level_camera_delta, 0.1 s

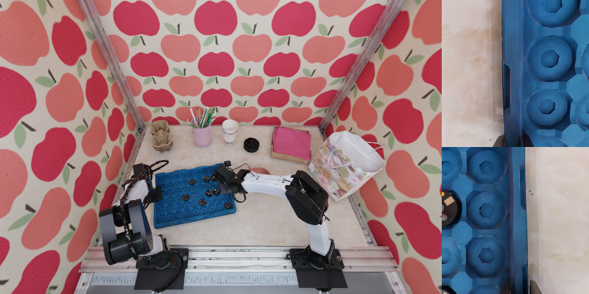R 45 848 440, -7 89 46, 99 -1 17, 13. L -307 845 372, -6 97 23, 98 2 19, 13. Camera 875, 0 78 63, 100 0 0

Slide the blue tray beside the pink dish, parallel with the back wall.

R535504466495514498492 L526500513500513498494
